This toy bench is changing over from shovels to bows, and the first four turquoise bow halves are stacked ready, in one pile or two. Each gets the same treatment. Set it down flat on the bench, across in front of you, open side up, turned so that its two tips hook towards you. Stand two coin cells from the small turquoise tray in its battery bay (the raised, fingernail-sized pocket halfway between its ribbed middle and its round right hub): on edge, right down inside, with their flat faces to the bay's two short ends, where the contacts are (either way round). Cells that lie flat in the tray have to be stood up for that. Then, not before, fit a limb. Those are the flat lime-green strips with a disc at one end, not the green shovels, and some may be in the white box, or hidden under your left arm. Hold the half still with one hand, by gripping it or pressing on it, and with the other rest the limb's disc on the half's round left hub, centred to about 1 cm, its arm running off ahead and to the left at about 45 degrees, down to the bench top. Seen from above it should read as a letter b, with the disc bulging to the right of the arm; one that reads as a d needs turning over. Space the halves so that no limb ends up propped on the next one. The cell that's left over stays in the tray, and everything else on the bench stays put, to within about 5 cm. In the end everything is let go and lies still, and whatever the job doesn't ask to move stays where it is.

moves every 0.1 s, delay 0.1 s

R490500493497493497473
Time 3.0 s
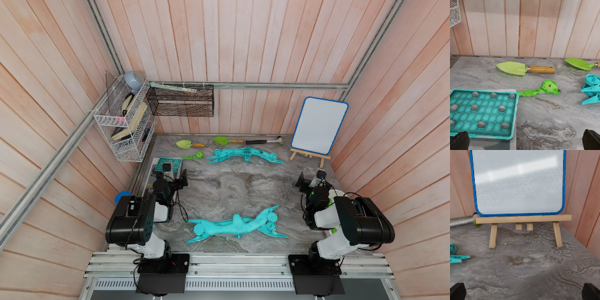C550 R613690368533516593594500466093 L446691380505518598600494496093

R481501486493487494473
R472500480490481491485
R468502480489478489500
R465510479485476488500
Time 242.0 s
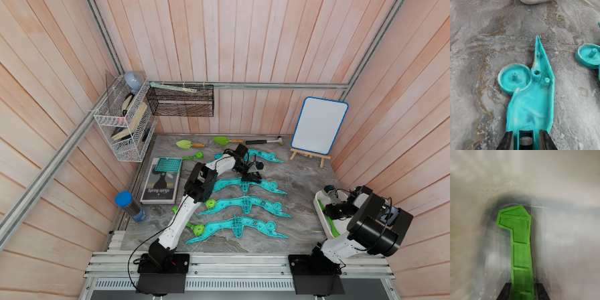C550 R630719334487595528597506523017 L557716374582549471467499406021

R498502497
R499502497
R499502497 L500484500
R498502497 L500469500
R498489497 L485469504502499503500
R499475497 L472469509504498505500
R499464497 L461473512506498507500
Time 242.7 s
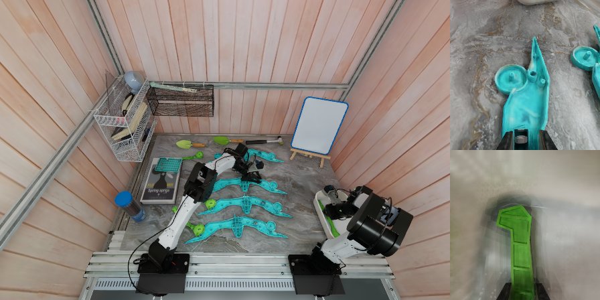C550 R629719333486596526597508523017 L554713374581550469467496406021

R501452500 L453479515507497509500
R505444507504500498490 L451485512507497511500
R505443509505500498490 L453489508507498512500
R504444507505500498490 L454490506507499513500
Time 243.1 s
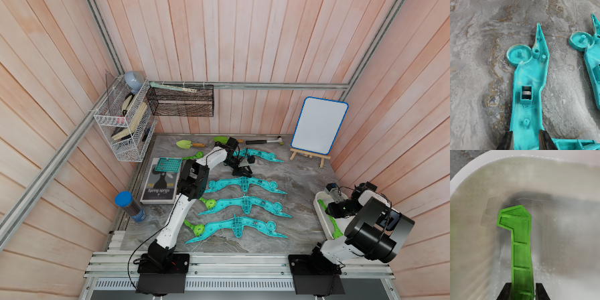C550 R629708332485596523597510523017 L540709380579557475472498404021

R502444506504500498490 L454489507507499513500
R502444505505500498490 L453489507507499513500
R502456505505500498490 L451489508506498513500
R501469504505500498490 L450489507506498513500
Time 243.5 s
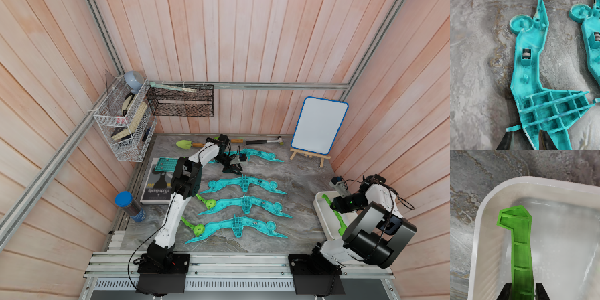C550 R630697332485596522597510523017 L527708384573565480474500403021

R501479504505500498490 L452489506506499513500
R503480507506500497490 L451489505506499514500
R505480509507500496490 L451489506506499514500
R506480510507500496490 L452488506505499514500
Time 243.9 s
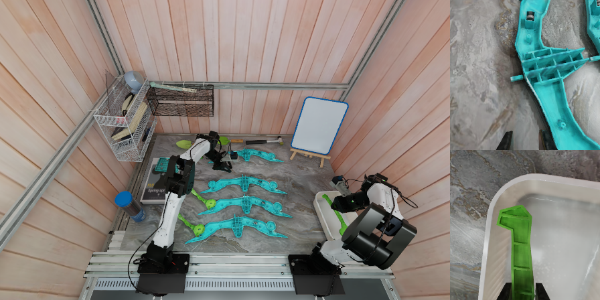C550 R628696331483596520597512522017 L513708388567573485477501403021

R506482510507500496490 L451487506505499513500
R504488507505500498490 L450486507506499513500
R501495504503500500490 L451484508507499513500
R499499502 L451482509507499514500
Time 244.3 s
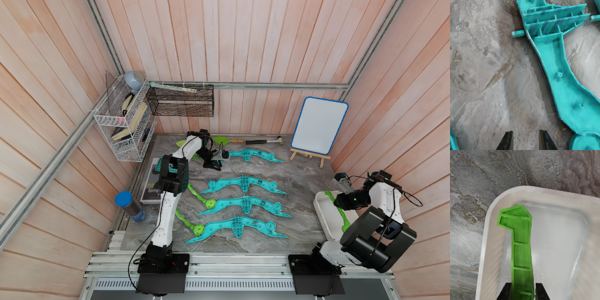C550 R630692333487596525597507523017 L498709391560580489481501402021

R499499502 L451481509507499514500
R499499502 L452482508507500514500
L451483507506500514500
L450483507506499514500
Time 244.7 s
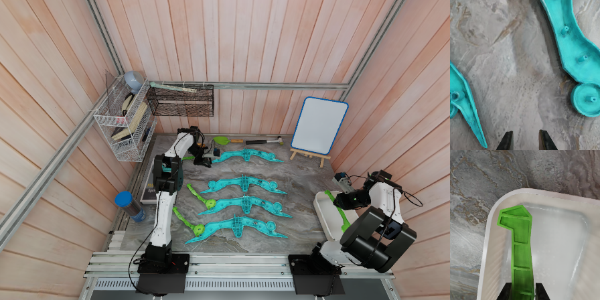C550 R630692333486596526597508523017 L485707396551586494483504401021

L451483507505499514500
L450486506504499514500
L449486506504499514500
L451491505503499514500
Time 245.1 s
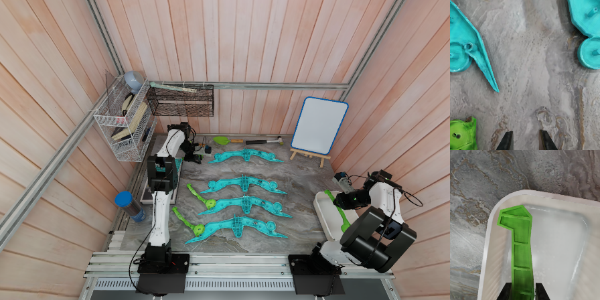C550 R630691333486596526597508523017 L471703401543590502486509401021

L450495503502499514500
L452498503501499514500
L456500502500500513500
L464503501498500511500
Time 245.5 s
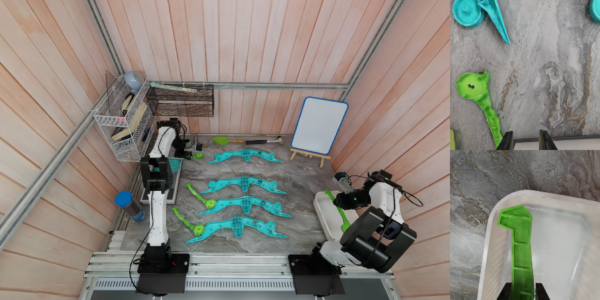C550 R630691333486596526597508523017 L459700404535593508488513402021

L471510498497500509500
L476514496496500508500
L478515495496500507500
L480515496496500507500
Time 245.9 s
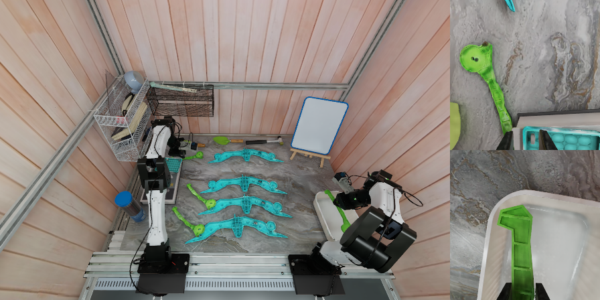C550 R630691333486596526597508523017 L450700406529595511488514402021

L482515496496501506500
L484515497497501505500
L485514497497501505500
L485512498498500505500
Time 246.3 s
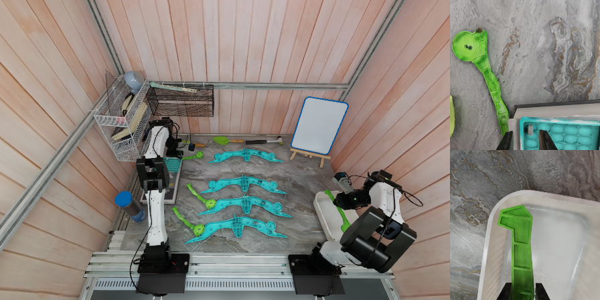C550 R630691333486596526597508523016 L447702406527596510488514402021

L485513498498500505500
L488512498497500505500
L490509498498500504500
L492508498498501504500
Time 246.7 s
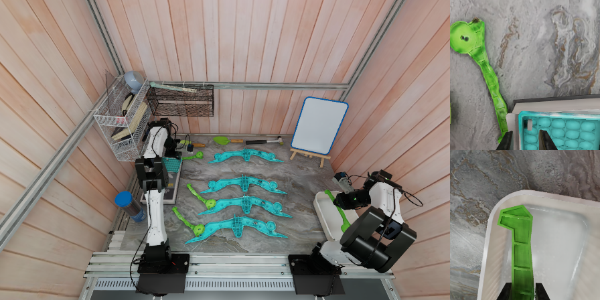C550 R630691333486596526597508523016 L445704406526596510488513402021

L493507498498501504500
L493507497497500503500
L493507497497500503500
L494506497498500503500
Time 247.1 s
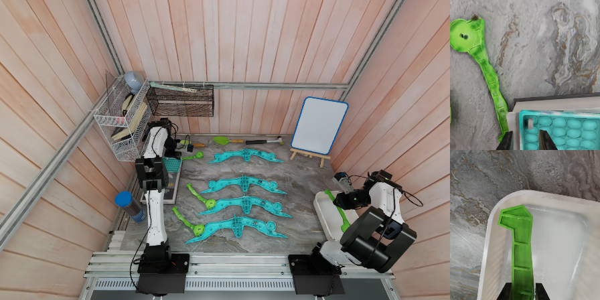C550 R630691333486596526597508523016 L444704406524596510488513402021

L496503497
L498500497
L500500498
L501500498
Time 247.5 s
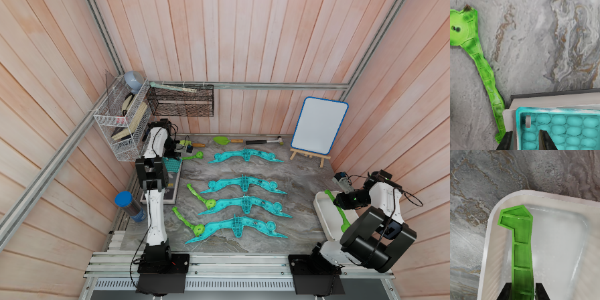C550 R630691333486596526597508523016 L443706406522597509488512401021

L501499499
L501499499
L501497500
L501497501
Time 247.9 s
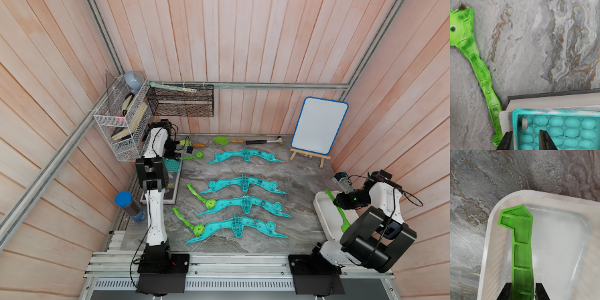C550 R630691333486596526597508523016 L443707405522597507488510401021

L501496501
L501496502
L501496501
L501495502
L501495502
R488499509499500499490 L501495502
R476498518499500498490 L500495502
R467497525498500497490 L500495502
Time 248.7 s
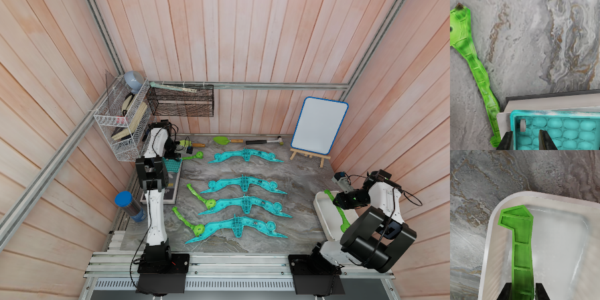C550 R626691336486596525596508526016 L443707405522597507488510401021

R479497517499503497490 L501495502
R482496517499506497490 L501495502
R480496519499507496490 L500496502
R472495524499505496490 L500496501
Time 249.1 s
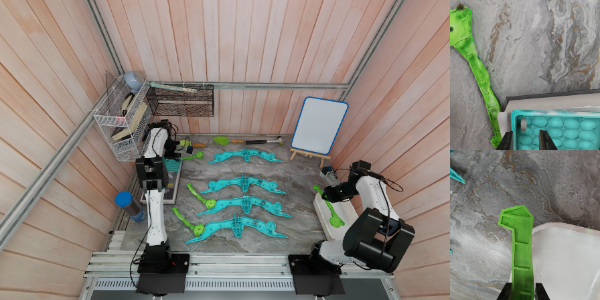C550 R617691342486596523596507528016 L443706405522597508488511401021

R467498524499505496490 L501497500
R469503522499507497490 L501499500
R470505520499508497490
R469507518500508497490 L500502500
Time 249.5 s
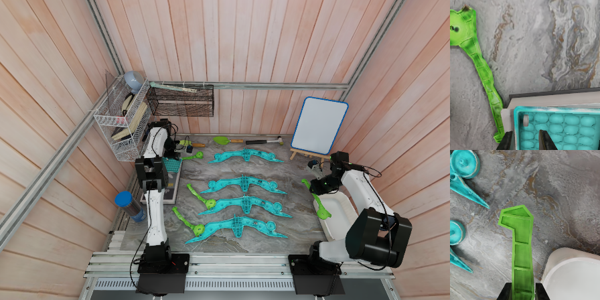C550 R604691349488597521595505529016 L443705406522597509488512402021

R467508518501508497490 L500503499
R466510516502507497490 L500503499
R466512515503507497490 L501503499
R466514513504508497490 L501503499
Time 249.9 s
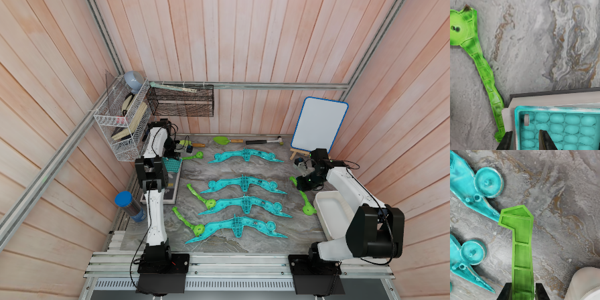C550 R593692354489597522596504529016 L443705406522597509488512402021

R468516511503508498490 L501503499
R479516507502508498490 L500503499
R484516506501507498490 L500502499
R487514504502507498490 L501502499
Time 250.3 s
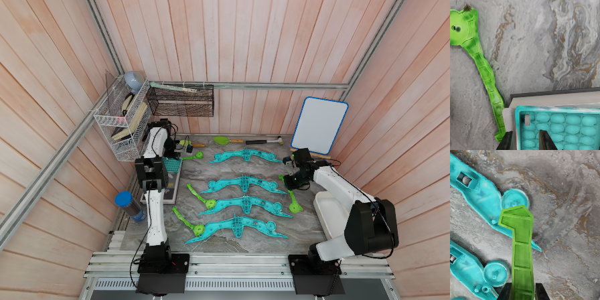C550 R581695357490596525596503527016 L443705406522597509488512402021

R485513504502505498490 L501502499
R487513503501504498490 L500502499
R491512503501504498490 L500502499
R494511502501504498490 L500502499
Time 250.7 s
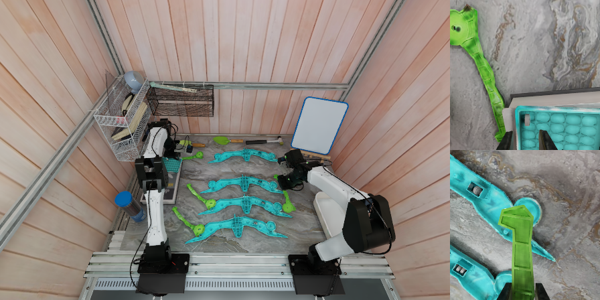C550 R575698358491596526597503526016 L443705406522597509488512402021

R495509502501504498490 L501502499
R495509502501504498490 L501502499
R495510501501503497490 L500502499
R495509502501503497490 L500502499
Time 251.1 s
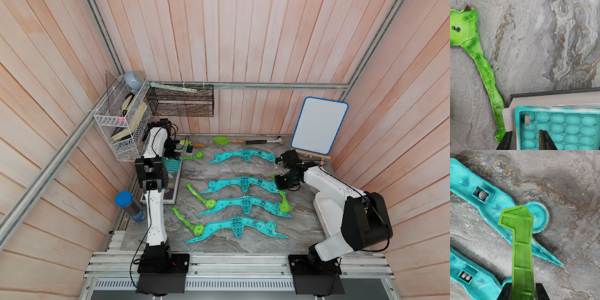C550 R573698359491596526597502525016 L443705406522597509488512402021

R498508501501503498490 L500502499
R501507501501503498490
R503505501501503498490
R503505501501502498490
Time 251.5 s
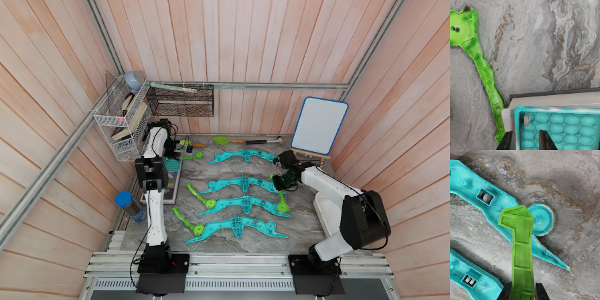C550 R571699359491596527597502524016 L443705406522597509488512402021

R503505500500502498490
R503506500500502498490
R503505500
R502505499
R501504498
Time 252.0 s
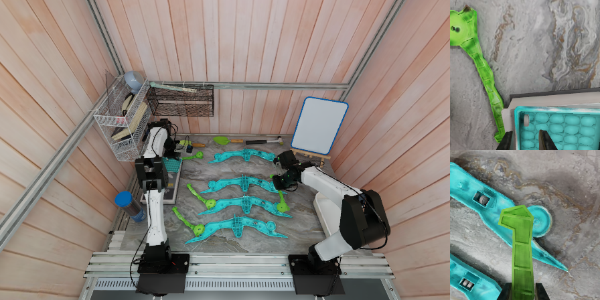C550 R572700360493596527597501523016 L443705406522597509488512402021

R501502499
hold
hold
hold
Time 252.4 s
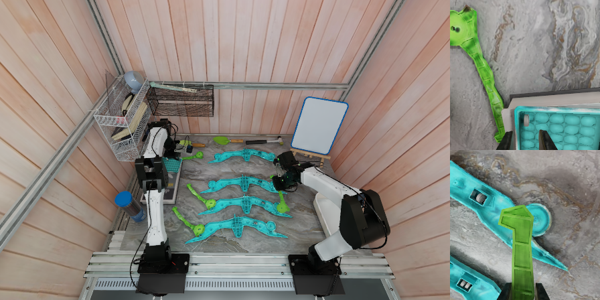C550 R572701359494596527597500522016 L443705406522597509488512402021

L501505500
L502508500
L502508500
L501505503
L501501506
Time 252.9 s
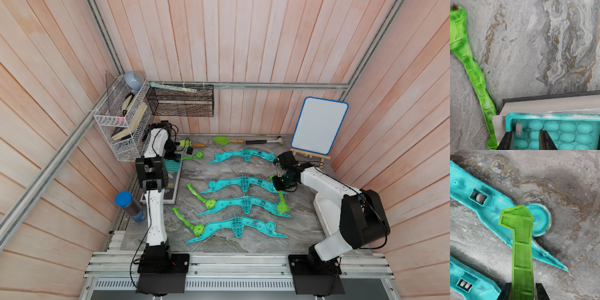C550 R572701359494596527597500522016 L443708404523597506488509401021

L500500506
L500501506
L501502505
L501500506
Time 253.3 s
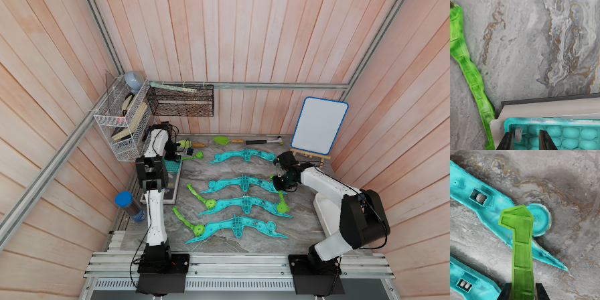C550 R572701359494596527597500522016 L443710404523597506488509401021

L501499505
L501497505
L501497504
L501497504
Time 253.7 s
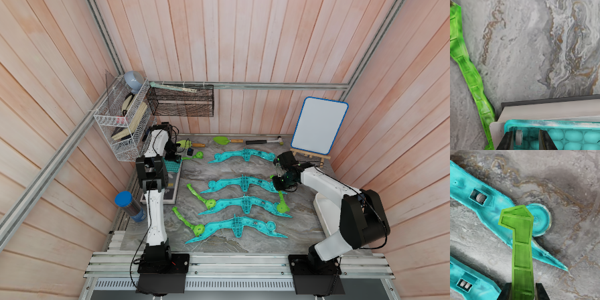C550 R572701359494596527597500522016 L443710405522597506488509401021

L501497504
L501497504
L501497504
L501497504
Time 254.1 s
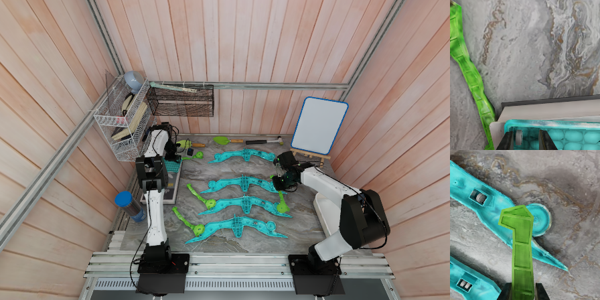C550 R572701359494596527597500522016 L443710405522597507488510401021

L501497503
L501497503
L501497502
L501497501
